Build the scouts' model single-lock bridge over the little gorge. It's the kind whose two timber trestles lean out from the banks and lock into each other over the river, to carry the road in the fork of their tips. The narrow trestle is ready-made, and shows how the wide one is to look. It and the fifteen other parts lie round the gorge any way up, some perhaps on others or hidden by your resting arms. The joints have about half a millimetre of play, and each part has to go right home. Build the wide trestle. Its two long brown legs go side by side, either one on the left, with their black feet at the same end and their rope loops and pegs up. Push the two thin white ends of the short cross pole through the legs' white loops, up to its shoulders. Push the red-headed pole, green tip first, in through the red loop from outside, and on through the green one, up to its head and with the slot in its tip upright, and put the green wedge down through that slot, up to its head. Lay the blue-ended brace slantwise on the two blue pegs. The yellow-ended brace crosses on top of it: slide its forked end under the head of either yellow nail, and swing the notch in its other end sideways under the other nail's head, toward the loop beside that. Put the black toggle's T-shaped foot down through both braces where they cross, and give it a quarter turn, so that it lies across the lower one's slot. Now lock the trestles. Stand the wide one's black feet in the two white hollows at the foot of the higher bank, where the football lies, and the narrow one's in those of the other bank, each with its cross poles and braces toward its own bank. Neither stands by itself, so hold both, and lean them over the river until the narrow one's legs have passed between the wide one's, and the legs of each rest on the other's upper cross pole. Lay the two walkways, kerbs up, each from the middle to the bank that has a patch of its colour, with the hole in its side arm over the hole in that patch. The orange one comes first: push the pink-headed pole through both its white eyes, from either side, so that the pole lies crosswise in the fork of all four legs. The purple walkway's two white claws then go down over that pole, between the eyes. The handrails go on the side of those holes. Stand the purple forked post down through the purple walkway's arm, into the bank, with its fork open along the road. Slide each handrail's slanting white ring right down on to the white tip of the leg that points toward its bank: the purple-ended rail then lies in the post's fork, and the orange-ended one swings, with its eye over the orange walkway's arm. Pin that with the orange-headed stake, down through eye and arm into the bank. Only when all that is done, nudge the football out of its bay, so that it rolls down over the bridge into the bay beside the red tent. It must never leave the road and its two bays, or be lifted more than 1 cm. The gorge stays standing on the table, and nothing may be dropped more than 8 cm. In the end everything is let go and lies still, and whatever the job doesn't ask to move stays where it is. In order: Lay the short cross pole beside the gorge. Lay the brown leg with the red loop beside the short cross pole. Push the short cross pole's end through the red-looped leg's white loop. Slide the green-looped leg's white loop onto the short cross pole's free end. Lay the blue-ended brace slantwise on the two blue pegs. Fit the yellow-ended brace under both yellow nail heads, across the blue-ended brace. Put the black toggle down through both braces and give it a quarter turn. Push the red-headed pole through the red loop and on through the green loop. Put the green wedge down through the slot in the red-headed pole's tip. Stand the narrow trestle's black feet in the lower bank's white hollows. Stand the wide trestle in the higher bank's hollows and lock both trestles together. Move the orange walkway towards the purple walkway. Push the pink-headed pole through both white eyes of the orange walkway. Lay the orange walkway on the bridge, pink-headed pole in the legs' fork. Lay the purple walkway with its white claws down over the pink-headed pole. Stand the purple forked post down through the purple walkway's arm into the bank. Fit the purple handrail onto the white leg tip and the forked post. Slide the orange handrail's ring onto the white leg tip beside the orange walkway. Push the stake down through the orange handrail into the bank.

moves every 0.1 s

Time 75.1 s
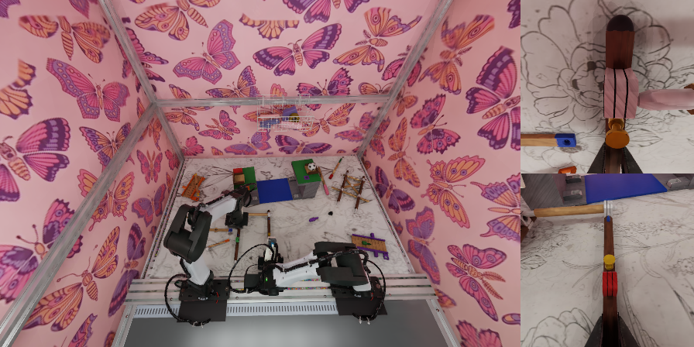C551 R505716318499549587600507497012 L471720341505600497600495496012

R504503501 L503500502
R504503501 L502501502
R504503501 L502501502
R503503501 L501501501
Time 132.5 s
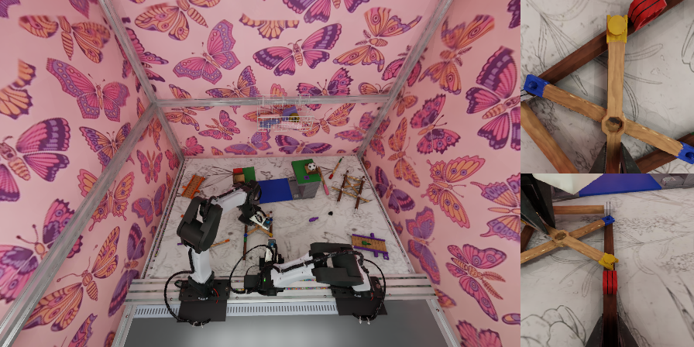C551 R507718318503550586600500496012 L488718345522596485442500418011

hold
hold
hold
hold
L501500499
hold
hold
L501500499
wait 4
L501500499500500500516
L501500499500500500516
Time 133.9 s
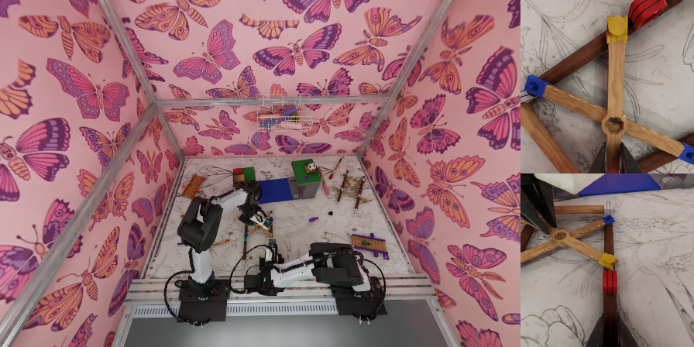C551 R507718318503550586600501496012 L489718345522596485441500419018

L501501499500500500513
L496501502
R505501500500499496490 L493501505
R506502500500499496490 L492501506502498502500
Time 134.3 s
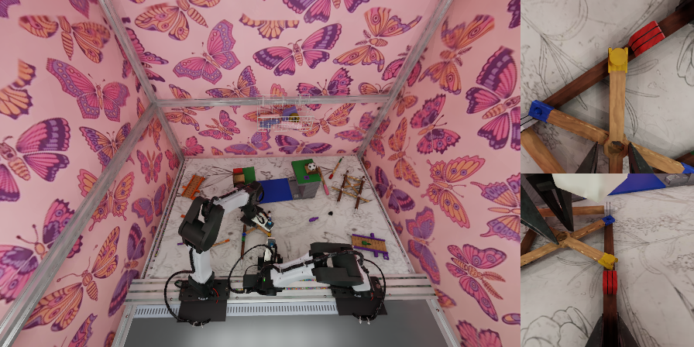C551 R505718318501550587600504496012 L491718344523596483440500420025

R506502500500500496490 L493500505502498502500
R505501499500500496490 L493500505
R505502499499500497490 L494501505
R505502499499500497490 L494501504
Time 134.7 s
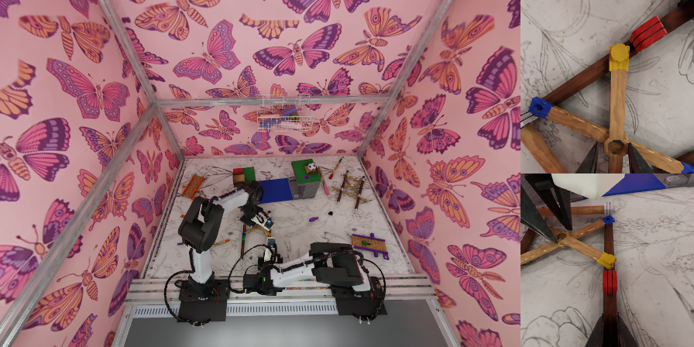C551 R506718318502550587600503496012 L490718344523596483441500420025

R505502499 L495501503
R504502499 L496501502
R504501499 L496500501
R503502500 L497500500
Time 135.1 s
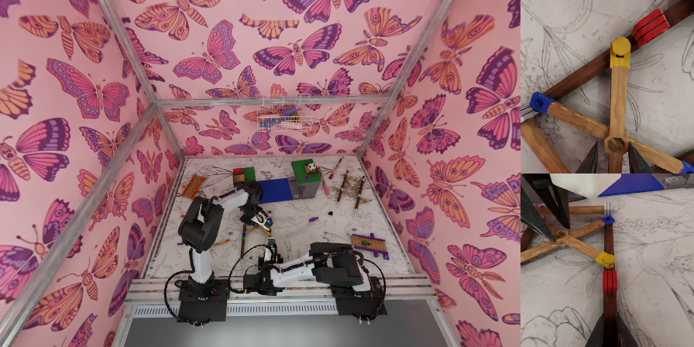C551 R506718318502550587600502496012 L490718345523596484441500419025

R503502499 L497500500
R502502499 L497500500
R502501500 L497500499
R502501500 L498500499
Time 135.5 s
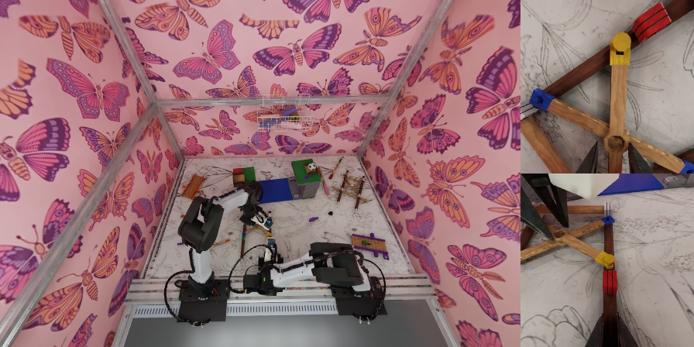C551 R506718318502550586600502496012 L489719345522596485441501419025

L498500499
hold
hold
hold
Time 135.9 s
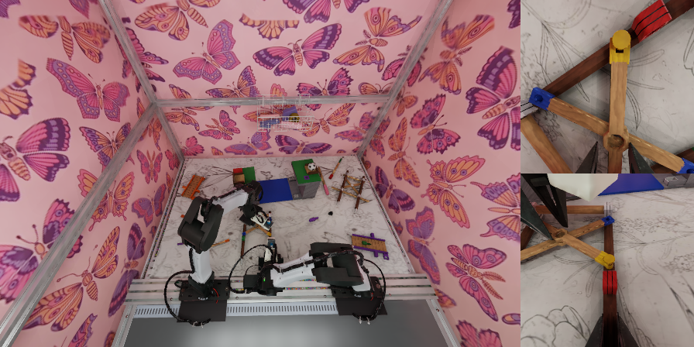C551 R506718318502550586600501496012 L489719345521597485441501419025

hold
L501499498
L502499497
L502499498
L502499498
L503499499
L503499499
L500499501
L497499502499499498500
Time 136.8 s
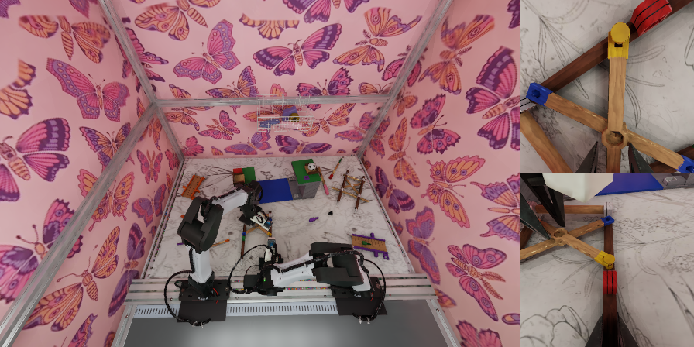C551 R507718318503550586600501496012 L488719346521597486441500419025

L495499504
L496499504
L498499503
R498500500 L499499503
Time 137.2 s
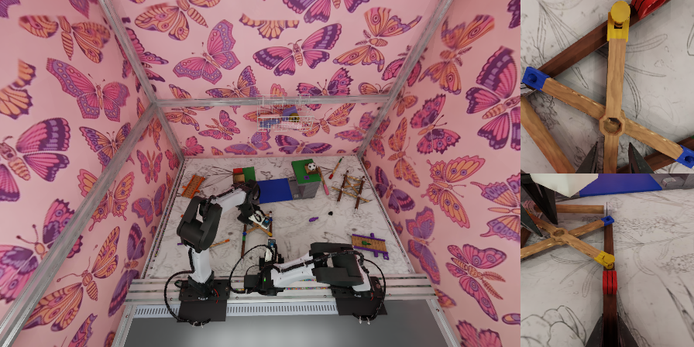C551 R507718318503550586600500496012 L486719347521597486443500418025

R498500500 L499499503
R498500499 L498499503
R498500499 L500499503
R498500500 L502499502
